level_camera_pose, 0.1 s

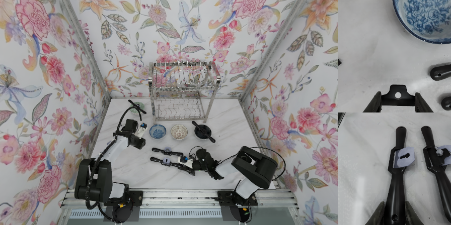R 74 874 283, -84 53 15, 16 -2 99, 26. L -171 820 409, 21 92 33, 89 -4 -46, 43. Camera 887, 1 78 63, 100 -1 0
R518718321416553515516498599026 L457705352521592533589496454043

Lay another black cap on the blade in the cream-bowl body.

R519719321417553515517498599000 L464702346527586544590494457031
